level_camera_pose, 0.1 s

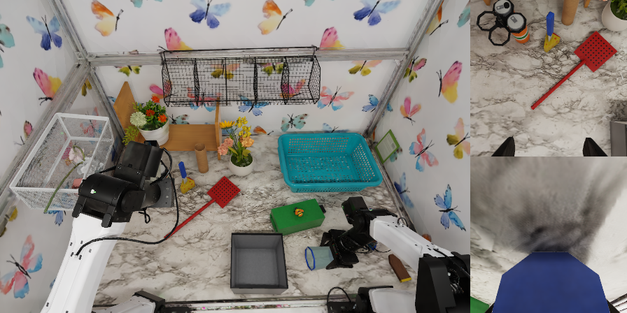R 284 853 301, -40 91 -6, 12 -1 -99, 62. L -198 560 363, -1 82 58, 100 1 2, 54. Camera 886, -1 76 65, 100 1 0
R571713325460591494512499401062 L450640341499582558600501502054

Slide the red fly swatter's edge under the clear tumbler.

R571712325460592494512499401021 L450640341499582558600501502053
